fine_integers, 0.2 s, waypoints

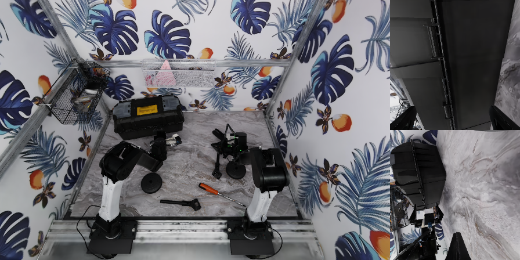R 415 -163 80, 54 73 -42, -27 -33 -91, 0. L 494 152 98, 97 20 -13, -15 6 -99, 92. Camera -125 -60 894, 63 0 -78, 0 -100 0
41537,-16280,8032,-19208,6534,-3881,0,49351,15165,9794,-13436,11973,-9454,9177

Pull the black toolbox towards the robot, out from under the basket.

41522,-16286,8028,-19175,6499,-3895,0,49920,15305,12928,-13183,10728,-10158,9220
